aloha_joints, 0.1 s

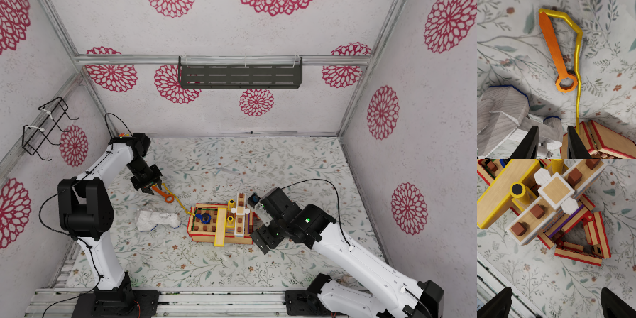R joints 43 60 56 -61 -1 0, 172 -139 172, 32 30 -90, 69 -72 0, 91. L joints -2 114 95 -73 9 -37, 368 265 100, -3 -15 -99, 57 -81 11, 29. Camera -130 -65 890, 63 1 -77, 0 -100 -1
[-0.026, 1.995, 1.652, -1.270, 0.161, -0.645, 0.32, 0.752, 1.049, 0.976, -1.059, -0.012, -0.002, 0.99]

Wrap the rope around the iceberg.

[0.019, 2.147, 1.817, -1.333, 0.149, -0.767, 0.32, 0.752, 1.049, 0.976, -1.059, -0.012, -0.002, 1.00]
